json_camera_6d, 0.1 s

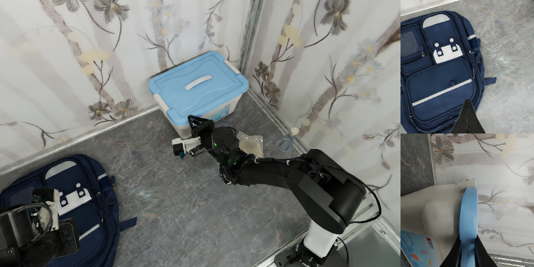R -29 -45 735, -58 -64 51, -7 -59 -81, 18. L -325 229 535, -12 0 99, 97 -20 12, 0. Camera 787, 0 -50 -87
{"right": {"position": [-0.029, -0.045, 0.735], "rotation": [-0.815, 0.499, -0.294, -0.069, -0.588, -0.806], "gripper": 0.018}, "left": {"position": [-0.325, 0.229, 0.535], "rotation": [-0.198, -0.980, -0.021, 0.972, -0.200, 0.122], "gripper": 0.000}}

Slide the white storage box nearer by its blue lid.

{"right": {"position": [-0.027, -0.047, 0.739], "rotation": [-0.820, 0.493, -0.291, -0.071, -0.593, -0.802], "gripper": 0.008}, "left": {"position": [-0.326, 0.229, 0.535], "rotation": [-0.199, -0.980, -0.023, 0.972, -0.200, 0.122], "gripper": 0.000}}
